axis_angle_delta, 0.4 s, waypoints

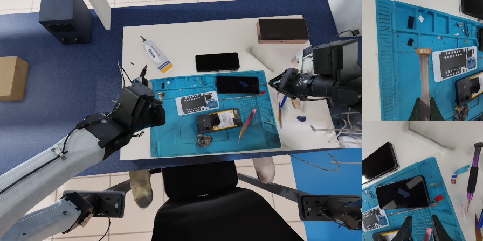R 404 -211 88, 43 28 -86, -23 -89 -40, 27. L 309 174 69, 41 -36 -84, 7 -90 42, 12. Camera 160 100 608, 22 1 -98, 1 -100 -1

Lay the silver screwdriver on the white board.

right position: 1.9 -4.4 -3.2; rotation: -0.96 0.09 -0.28 18.0; gripper: 2.7
left position: 1.1 4.6 -0.4; rotation: 0.97 -0.23 0.09 16.6; gripper: 0.0
